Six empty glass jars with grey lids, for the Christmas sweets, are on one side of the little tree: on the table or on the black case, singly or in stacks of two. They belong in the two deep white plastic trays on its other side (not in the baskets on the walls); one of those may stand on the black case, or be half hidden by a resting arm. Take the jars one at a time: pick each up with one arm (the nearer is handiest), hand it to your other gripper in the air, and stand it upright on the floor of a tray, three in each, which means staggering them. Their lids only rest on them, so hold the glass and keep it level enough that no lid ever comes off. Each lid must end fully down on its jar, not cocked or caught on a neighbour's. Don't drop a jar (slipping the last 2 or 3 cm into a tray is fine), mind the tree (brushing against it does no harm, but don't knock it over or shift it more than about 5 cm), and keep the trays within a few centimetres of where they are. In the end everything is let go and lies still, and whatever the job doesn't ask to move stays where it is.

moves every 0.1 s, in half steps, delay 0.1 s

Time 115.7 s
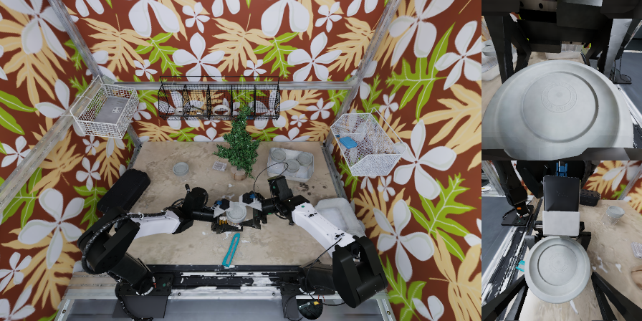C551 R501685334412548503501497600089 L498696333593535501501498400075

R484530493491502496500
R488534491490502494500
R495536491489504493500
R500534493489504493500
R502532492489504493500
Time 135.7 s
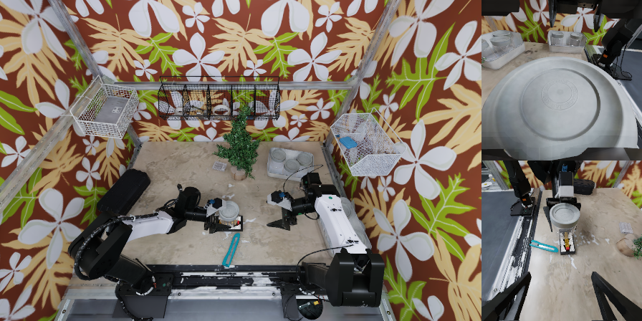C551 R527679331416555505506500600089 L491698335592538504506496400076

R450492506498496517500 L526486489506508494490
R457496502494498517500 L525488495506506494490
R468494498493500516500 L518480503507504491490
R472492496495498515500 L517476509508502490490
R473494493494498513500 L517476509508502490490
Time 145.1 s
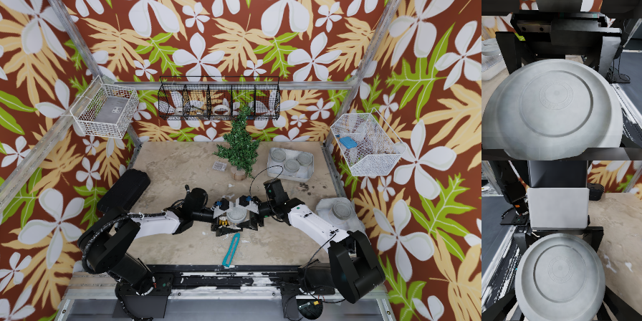C551 R500690333414550502504501600077 L498697333594535500500498400090

R553484492502534503490 L484504505
R537490488502542503490 L480506502
R530490503502550503490 L474506503
R530490520502556503490 L473504504
R529490522502560503490 L473500504
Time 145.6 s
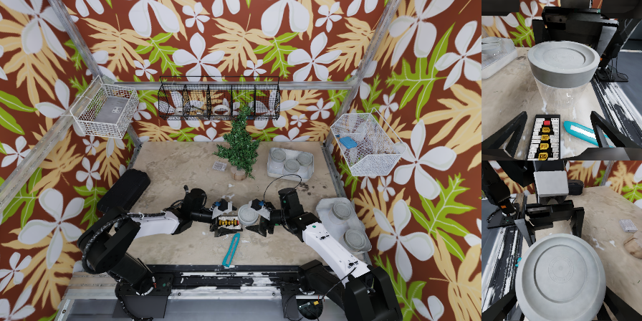C551 R510690330417551522527501596077 L496698332594535499500497400090

R533488525504562502490 L474498503
R535486528505564504490 L471502503
R542486531505566504490 L470504501
R547488533504566502490 L468506500
R551488532504568502490 L469506499
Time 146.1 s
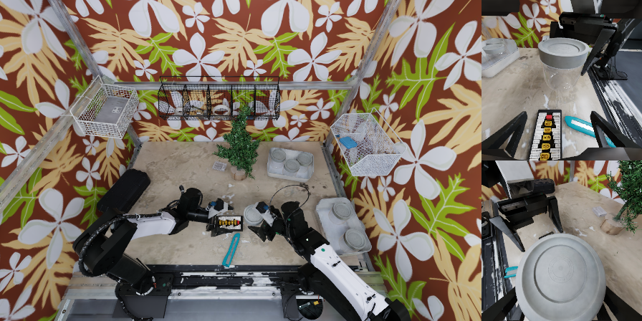C551 R515691331429551549557500582077 L493697333594534500500498400090

R556488532504568502490 L469506499
R562494531503570501490 L469506499
R569494531503572501490 L468504500
R575492533505572501490 L467502499
R581492531505572501490 L468502498
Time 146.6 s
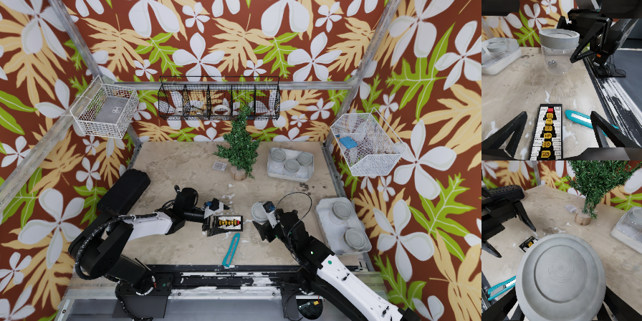C551 R522690333450549571582500558077 L488697333594534500500499400090

R589488534505572501490 L469502495
R592486534507572500490 L469504495
R598480533508572502490 L467504496
R599474530510570501490 L467502496
R599470523510568501490 L469502495
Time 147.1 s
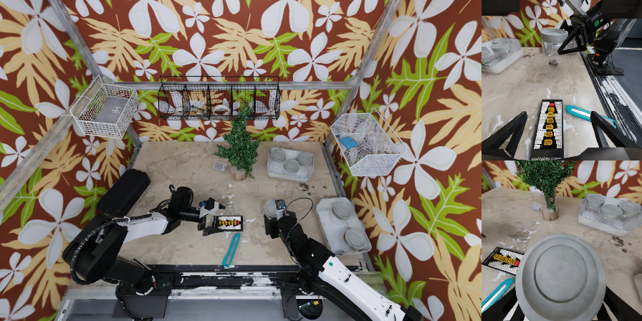C551 R536692337481551584597498523077 L484696333594534500501499400090

R600466520510568501490 L470504492
R600458513513570502490 L470506492
R599454507513570502490 L470506492
R597454496514570501490 L471504494
R599456491513570499490 L473504493
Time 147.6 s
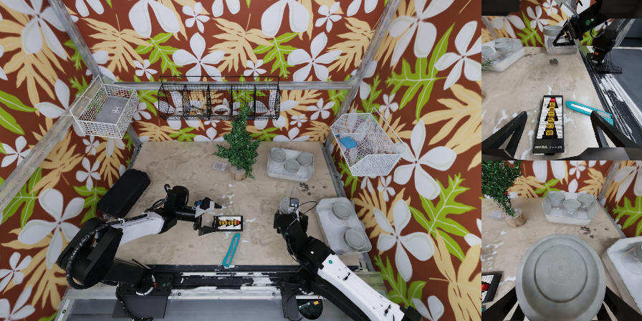C551 R551691339512551585599497487077 L480696334594534501501500400090

R601458483512570497490 L473504493
R601458478512570497490 L474504492
R601458471512570497490 L474502492
R600458465511570496490 L474502492
R599458459510570494490 L475502494
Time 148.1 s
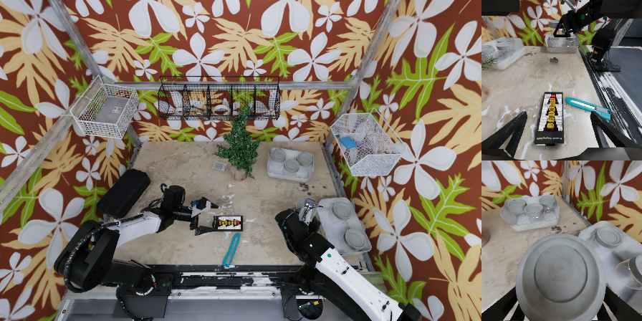C551 R565689336543551575588498452077 L477696334594535501501500400090

R597458455512568493490 L477502493
R595458449511568491490 L480500493
R593458445510566489490 L480498493
R569460460510548489490 L483498494
R560478476509538488490 L484498496
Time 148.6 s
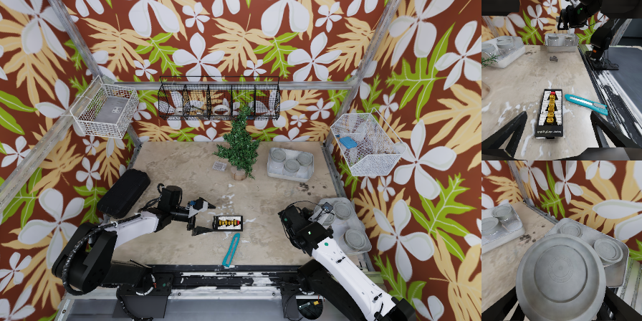C551 R580687329568551553562498422077 L474696333594535500501499400090

R553490492507528489490 L486496496
R553498499506526490490 L486496496
R540502502503518489490 L487494498
R528502509501510490490 L487494498
R520502511499506491490 L488494500
